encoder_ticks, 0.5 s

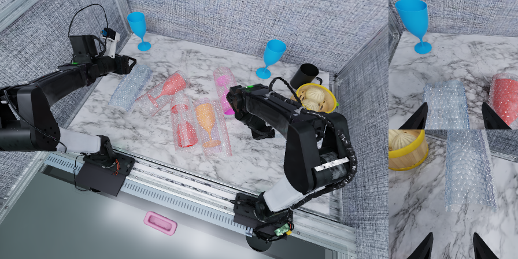R joints 34 100 65 -70 43 109, 274 -261 103, 23 -67 -70, -94 -34 1, 50. L joints 19 74 42 -2 24 7, 376 358 171, 85 -15 -51, -9 -99 13, 65. Camera -91 -80 710, 41 13 -90, 30 -95 0
2433,3182,2790,1256,2539,3286,50,2259,2888,2522,2023,2321,2124,65

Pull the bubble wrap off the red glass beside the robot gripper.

2433,3182,2790,1256,2539,3286,50,2302,2737,2455,1836,2438,2207,53
